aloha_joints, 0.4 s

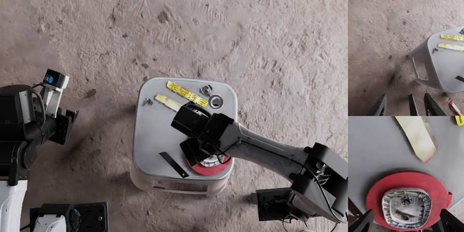R joints 54 99 59 -50 0 30, 172 -79 37, 1 0 -100, 40 -92 0, 93. L joints -5 61 64 -61 11 17, 257 255 232, 50 -23 -83, -42 -91 0, 53. Camera 60 21 1065, 19 -2 -98, -8 -100 0
[-0.086, 1.068, 1.120, -1.070, 0.195, 0.293, 0.56, 0.934, 1.726, 1.024, -0.867, 0.006, 0.519, 0.99]

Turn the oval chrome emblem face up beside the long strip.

[-0.086, 1.068, 1.120, -1.070, 0.195, 0.293, 0.57, 0.932, 1.772, 1.007, -0.819, 0.003, 0.514, 0.99]
